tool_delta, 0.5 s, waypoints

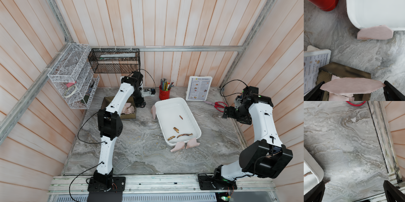R 463 680 409, 9 97 24, 94 0 -35, 94. L -77 727 582, 20 95 23, 23 18 -96, 89. Camera 879, -1 78 63, 100 1 0

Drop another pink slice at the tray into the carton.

R500500500500500500501 L391459524490493498485
